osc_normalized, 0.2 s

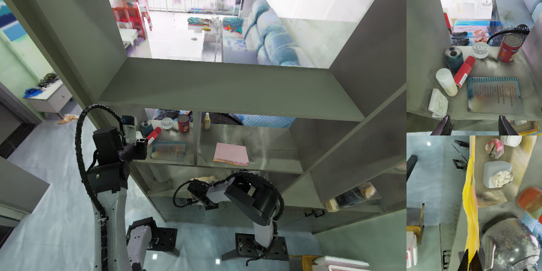R 208 -22 237, 33 -13 -93, 93 23 30, 2. L 275 276 617, 85 1 -53, 2 -100 1, 47. Camera -81 31 1127, 62 1 -79, 6 -100 3

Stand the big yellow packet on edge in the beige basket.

[-0.004, 0.031, -0.036, 0.010, -0.008, 0.002, 1.00, 0.000, 0.000, 0.000, 0.000, 0.000, 0.000, -0.01]
